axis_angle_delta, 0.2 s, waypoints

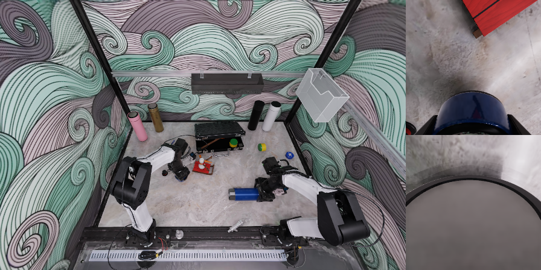R 186 -222 34, 0 27 -96, -100 0 0, 65. L 289 178 50, 3 -9 -100, -73 -68 4, 64. Camera -131 56 876, 65 0 -76, 0 -100 -1

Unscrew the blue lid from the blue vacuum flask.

right position: 0.0 0.0 0.0; gripper: 5.0
left position: 0.3 1.3 -1.5; rotation: 0.93 0.35 0.07 5.8; gripper: 4.9
